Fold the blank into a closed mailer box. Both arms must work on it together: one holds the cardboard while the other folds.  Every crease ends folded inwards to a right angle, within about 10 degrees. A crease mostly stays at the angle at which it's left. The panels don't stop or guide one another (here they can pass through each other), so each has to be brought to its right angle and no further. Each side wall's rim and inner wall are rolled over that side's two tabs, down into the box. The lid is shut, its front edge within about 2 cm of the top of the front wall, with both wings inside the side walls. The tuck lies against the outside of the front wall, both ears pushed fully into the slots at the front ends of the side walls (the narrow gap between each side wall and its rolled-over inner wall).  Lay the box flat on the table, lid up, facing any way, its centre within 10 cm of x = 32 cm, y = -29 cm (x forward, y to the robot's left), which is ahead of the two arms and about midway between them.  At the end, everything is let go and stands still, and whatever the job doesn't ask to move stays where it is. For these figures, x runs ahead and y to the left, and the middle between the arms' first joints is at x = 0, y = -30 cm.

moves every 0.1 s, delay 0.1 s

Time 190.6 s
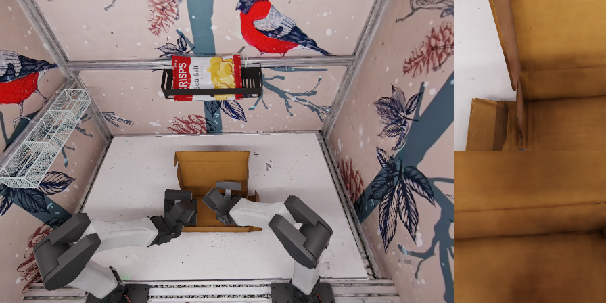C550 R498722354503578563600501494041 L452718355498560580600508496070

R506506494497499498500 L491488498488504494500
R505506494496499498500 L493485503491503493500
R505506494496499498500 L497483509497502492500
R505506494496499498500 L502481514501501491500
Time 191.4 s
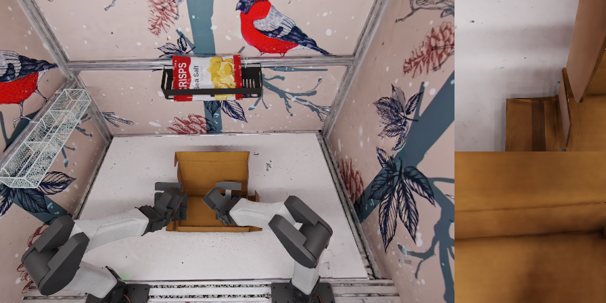C550 R498722354503578563600501494041 L443718356497570571600506499070

R505506494496499498500 L512494512505501493500
R505506494496499498500 L510499508503501494500
R505506494497499498500 L507502504502501496500
R505506494497499498500 L506502502501501496500
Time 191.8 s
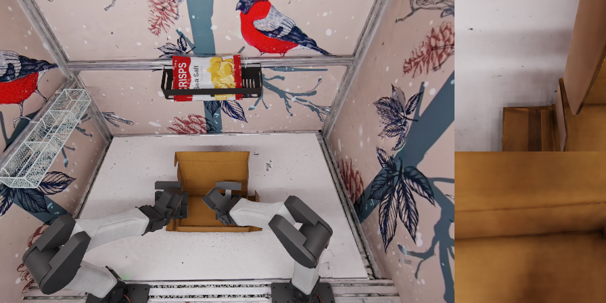C550 R498722354503578563600501494041 L444718358498569573600504499070

R505506494496499498500 L506501502501501496500
R505506494496499498500 L505500502501501496500
R505506494496499498500 L505500502501501496500
R505506494497499498500 L506500502502501496500
R505506494497499498500 L506500502501501496500
R505506494496499498500 L506500502501501496500
R505506494496499498500 L505500502501501496500
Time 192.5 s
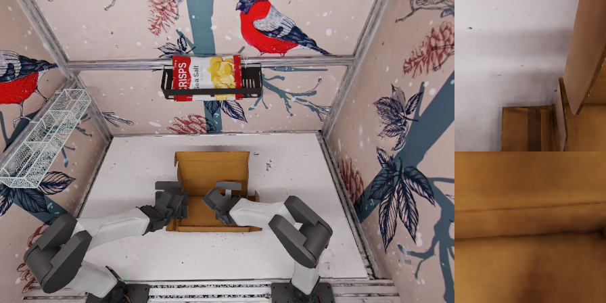C550 R498722354503578563600501494041 L444718358498569573600504499070

R505506494496499498500 L504501501501501497500
R505506494497499498500 L503501500
R505506494496499498500
R505506494496499498500
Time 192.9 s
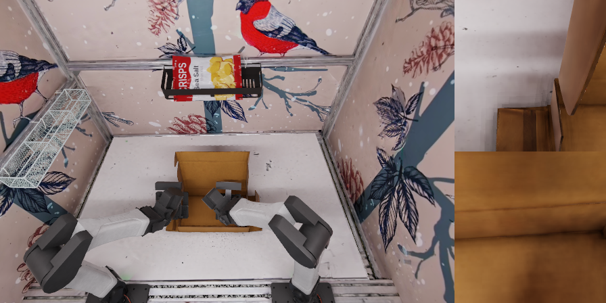C550 R498722354503578563600501494041 L445718359500568573600502498070

R505506494496499498500
R505506494497499498500
R505506494497499498500
R505506494496499498500 L499499502498500500500
R505506494496499498500 L499497503497500500500
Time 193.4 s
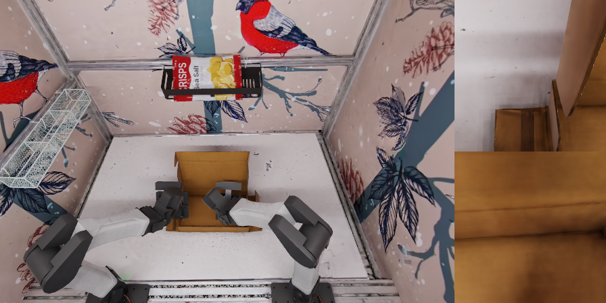C550 R498722354503578563600501494041 L445718359501568574600501498070

R505506494496499498500 L497497505495500500500
R506506494496499498500 L496495506494501500500
R505506494496499498500 L496495506494501500500
R505506494497499498500 L496495504495502501500
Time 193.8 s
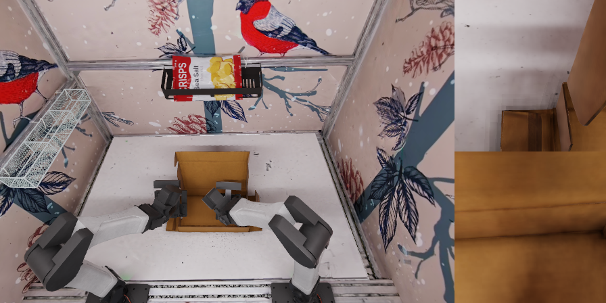C550 R498722354503578563600501494041 L444719360500570572600500500070

R505506494497499498500 L497499501496502502500
R505506494496499498500 L498501500497502502500
R505506494496499498500 L499502500498502502500
R505506494496499498500 L500502501498502502500
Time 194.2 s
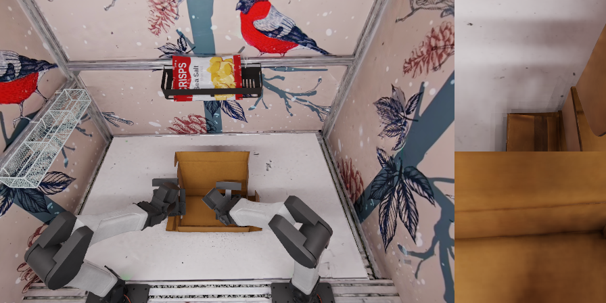C550 R498722354503578563600501494041 L442719360501572569600499500070

R505506494496499498500 L500501501499502502500
R505506494497499498500 L500501501
R505506494497499498500 L500499502
R505506494496499498500 L500498502
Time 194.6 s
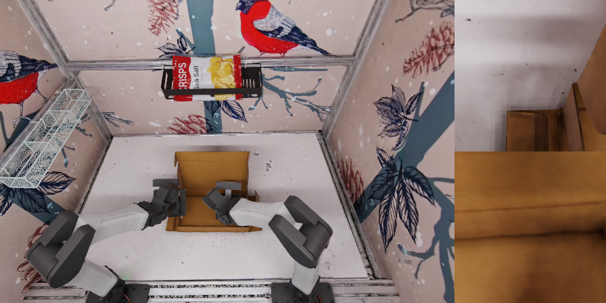C550 R498722354503578563600501494041 L442720360501573568600499500070

R505506494496499498500 L500498502
R505506494496499498500 L500498502
R505506494497499498500 L500498502
R505506494497499498500 L500498502
R505506494496499498500 L500498502
R505506494496499498500 L501498502
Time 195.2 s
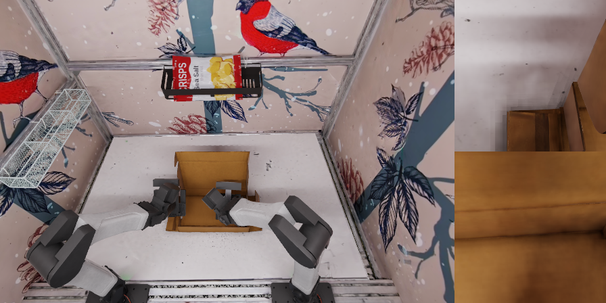C550 R498722354503578563600501494041 L442720360501573568600500499070

R505506494496499498500 L501498502
R505506494497499498500 L501498502
R505506494497499498500 L502497502
R505506494496499498500 L502497502
R505506494496499498500 L502497502
